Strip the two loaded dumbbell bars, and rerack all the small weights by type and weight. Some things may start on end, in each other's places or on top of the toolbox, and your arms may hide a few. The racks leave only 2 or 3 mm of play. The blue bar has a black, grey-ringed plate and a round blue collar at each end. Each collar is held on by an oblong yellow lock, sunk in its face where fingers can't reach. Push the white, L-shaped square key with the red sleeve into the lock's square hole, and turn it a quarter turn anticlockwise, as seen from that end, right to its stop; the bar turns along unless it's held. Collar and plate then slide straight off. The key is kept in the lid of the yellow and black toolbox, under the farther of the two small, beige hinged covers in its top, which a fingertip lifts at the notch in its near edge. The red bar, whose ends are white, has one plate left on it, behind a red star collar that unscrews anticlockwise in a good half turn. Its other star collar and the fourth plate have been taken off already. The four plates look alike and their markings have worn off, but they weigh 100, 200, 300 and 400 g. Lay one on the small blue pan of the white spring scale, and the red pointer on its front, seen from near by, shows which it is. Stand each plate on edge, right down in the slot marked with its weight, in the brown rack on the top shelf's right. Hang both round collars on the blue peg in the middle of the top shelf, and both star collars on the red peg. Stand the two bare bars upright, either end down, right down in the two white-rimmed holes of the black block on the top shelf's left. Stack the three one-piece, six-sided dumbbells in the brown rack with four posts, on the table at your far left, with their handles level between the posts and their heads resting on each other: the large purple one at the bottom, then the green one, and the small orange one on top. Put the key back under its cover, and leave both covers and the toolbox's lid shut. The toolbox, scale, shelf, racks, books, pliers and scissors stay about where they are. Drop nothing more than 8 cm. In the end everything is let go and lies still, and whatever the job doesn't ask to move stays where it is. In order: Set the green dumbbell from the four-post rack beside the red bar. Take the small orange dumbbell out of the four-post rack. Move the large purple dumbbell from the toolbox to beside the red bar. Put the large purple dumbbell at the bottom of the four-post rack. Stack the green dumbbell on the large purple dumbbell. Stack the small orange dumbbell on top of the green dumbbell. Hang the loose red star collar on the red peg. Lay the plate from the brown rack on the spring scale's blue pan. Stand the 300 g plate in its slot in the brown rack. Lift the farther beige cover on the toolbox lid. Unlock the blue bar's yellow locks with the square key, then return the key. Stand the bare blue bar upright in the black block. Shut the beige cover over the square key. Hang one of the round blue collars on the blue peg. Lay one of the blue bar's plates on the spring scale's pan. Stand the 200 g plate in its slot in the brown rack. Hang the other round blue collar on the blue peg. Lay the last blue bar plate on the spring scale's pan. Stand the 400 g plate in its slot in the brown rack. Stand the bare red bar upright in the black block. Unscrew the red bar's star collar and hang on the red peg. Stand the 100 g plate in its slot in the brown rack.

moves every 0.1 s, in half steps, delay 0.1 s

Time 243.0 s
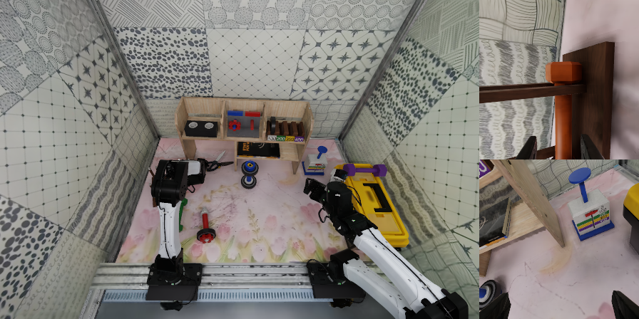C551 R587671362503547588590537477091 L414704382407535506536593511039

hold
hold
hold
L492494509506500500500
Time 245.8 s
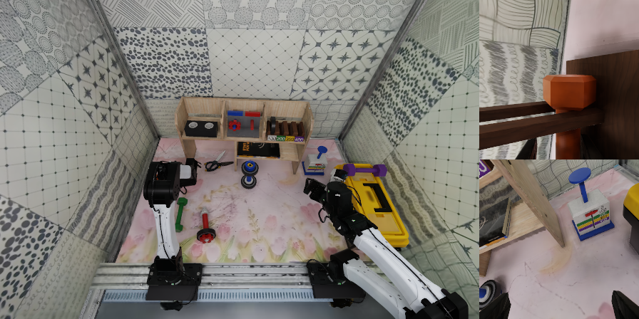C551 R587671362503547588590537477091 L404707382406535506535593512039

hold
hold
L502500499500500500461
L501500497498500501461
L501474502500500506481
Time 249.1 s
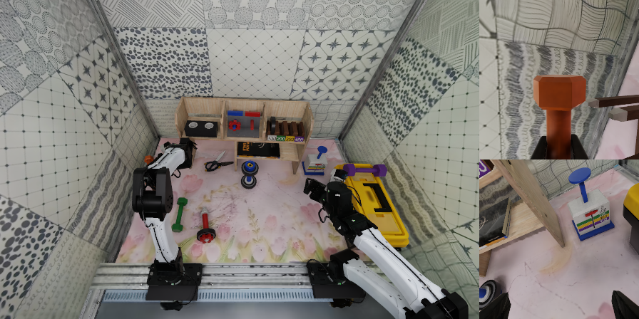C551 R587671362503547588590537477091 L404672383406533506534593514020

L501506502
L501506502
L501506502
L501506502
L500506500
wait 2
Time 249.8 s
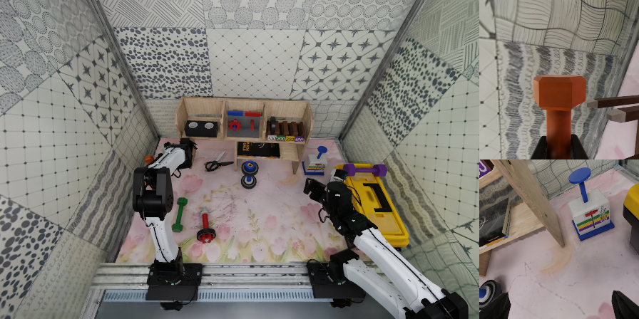C551 R587671362503547588590537477091 L404673383406533506534593514020

hold
R522508491481514506500 L490498482498498482490
R543514482464528512500 L480494464498494467490
R572484483450552521470 L470488426502486447490
R589458484444568529470 L458474392507480432490
R599440489447578532484 L482470367516482427490
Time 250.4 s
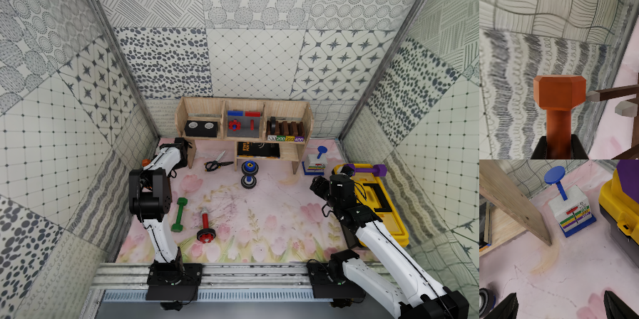C551 R594668362513560579583537458070 L400674378411546501546588515020

R601442486449582531500 L512486355519488429490
R601458482451582531500 L541514362521496428490
R604470483453584530500 L552532376523498429490
R608486490459584528500 L556554408533498433490
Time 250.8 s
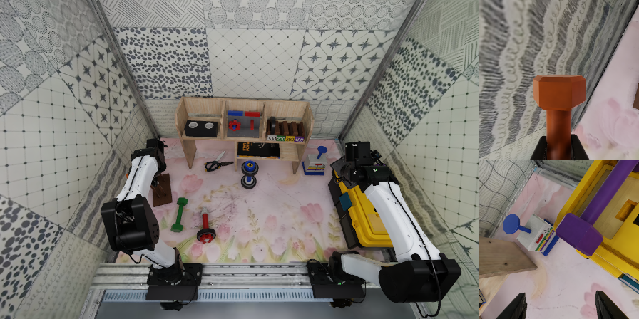C551 R612654368531577556551536422062 L397669355429571499567567531020

R608492501464580526500 L559568435540498435490
R600508510473566519500 L565594466545504437490
R589520515478552516500 L568610490548506442490
R555536501484530509500 L565620494547506449490
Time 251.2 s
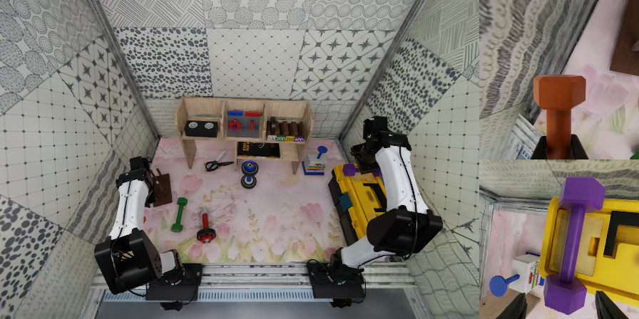C551 R633652375539587529509527404062 L404683337455589508581537545020

R529540493489516506500 L558618492545502456490
R506528485493506504500 L541604495534500468490
R499516490 L529592499524502477490
R498504492 L516564518521506487490
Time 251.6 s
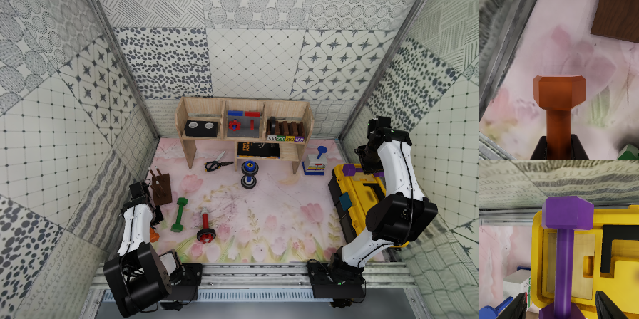C551 R637657375539589523503524403062 L411703329471595514584518551020

R498502492 L509546527518506492490
R497504490 L504522532517508494490
R496504489 L504510530516506497490
R496504489 L506502525515506495490
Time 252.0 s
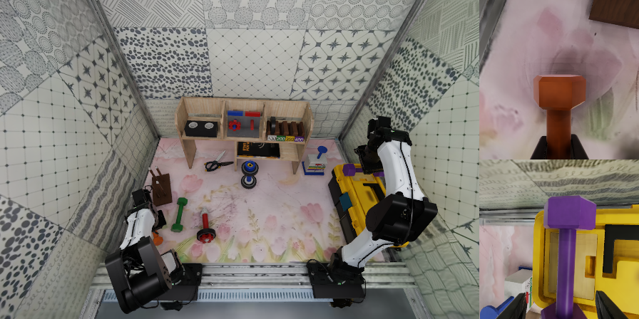C551 R637657375539589523503524403062 L412709329473595516584516551020

R497502490 L510504518513506494490
R498500492 L511504513511506494490
R498498494 L512506511509506495490
R499498496 L509502510507506496490
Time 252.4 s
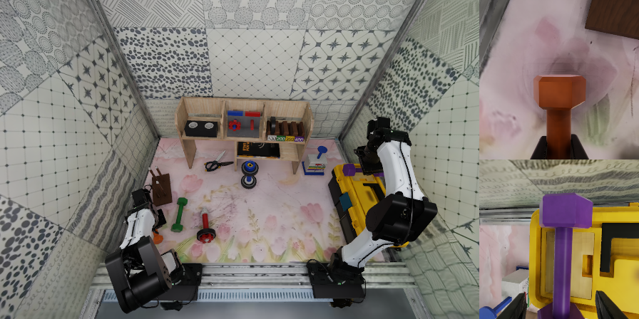C551 R637658374538590522502523403062 L412709331473595518585514551020

R499496496 L506498511508504498490
L501496508506502498490
L499496504
hold
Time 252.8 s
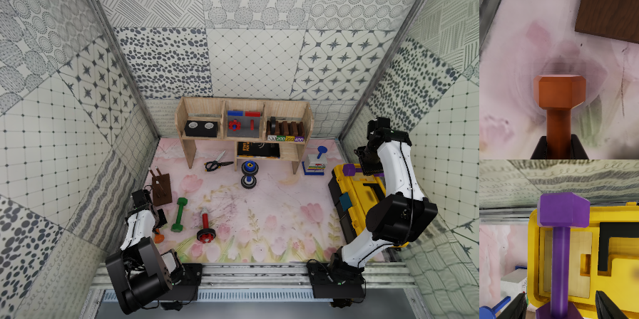C551 R636657374538590522502523403062 L413709332475594522586511550020

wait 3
L500502500
L500504500
L500510500
L501516502
L500518500
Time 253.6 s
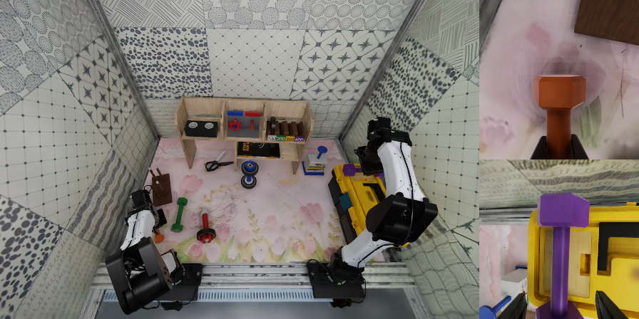C551 R636657374538590522502523403062 L413710332475594523586511550020

L502522499
L502522499
L502520499
L503520501
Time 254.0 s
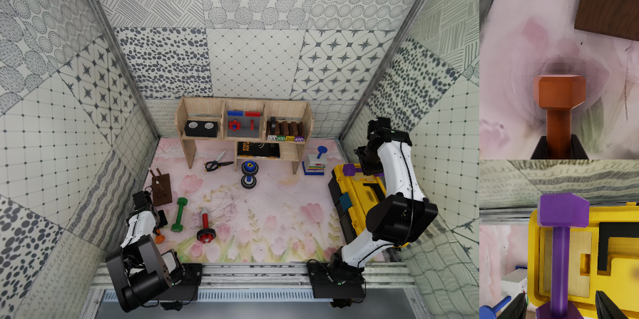C551 R636657374538590522502523403062 L413712332475594522586511550020

L501522502
L501520502
L500522500498500501490
L503526497
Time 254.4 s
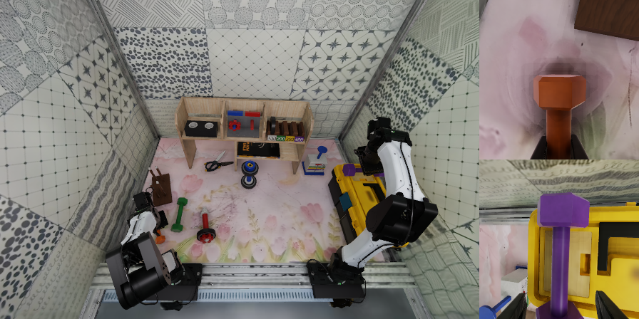C551 R636657374538590522502523403062 L412713333475594524586511550020

L506526494
L500500500500500500490
hold
L502498499
hold
R506500506506502498500 L503500497497500499524
R511500509511504494500 L506504492495500497524
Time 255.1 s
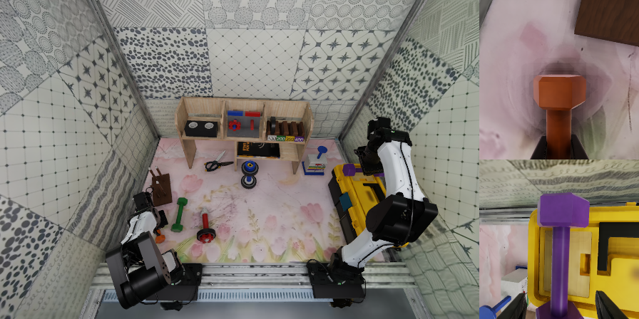C551 R636657374538590522502523403062 L412713333474593525586511550021

R516516510511506494500 L506484494497500499521
R520530510509508495500 L507466496500500500500
R525540513505508496500 L510450497503500501500
R525542517501506497500 L510446497503500501500
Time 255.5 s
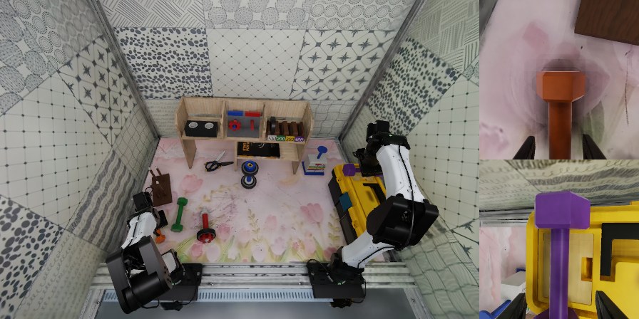C551 R637661374539589523500525403062 L412711333473593526586511550043

R523536518 L512456492500500500500
R518534517497502499500 L513470487
R515538514 L514478485493498498500
R514538512 L512480486493498498500
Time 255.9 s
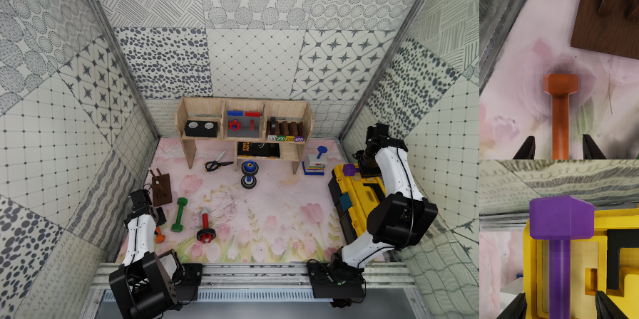C551 R640664376540588524499527404062 L413703333472592529586510549043

R512536511 L509482489495498497500
R511530509 L503486491
R509526508 L502492493
R506522504496500499460 L504502492495496497500
